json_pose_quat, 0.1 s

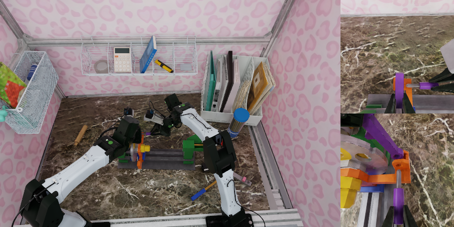R 397 16 123, -11 75 -65, 97 -6 -23, 13. L 381 99 195, 74 -8 -67, -8 -100 3, 9. Camera -88 -45 979, 57 -3 -82, -5 -100 0
{"right": {"position": [0.397, 0.016, 0.123], "rotation": [0.355, -0.693, -0.586, -0.223], "gripper": 0.013}, "left": {"position": [0.381, 0.099, 0.195], "rotation": [0.031, 0.913, -0.029, 0.406], "gripper": 0.009}}

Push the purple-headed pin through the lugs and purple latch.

{"right": {"rotation": [0.354, -0.693, -0.587, -0.224], "gripper": 0.000}, "left": {"position": [0.381, 0.099, 0.191], "rotation": [0.028, 0.913, -0.025, 0.406], "gripper": 0.000}}
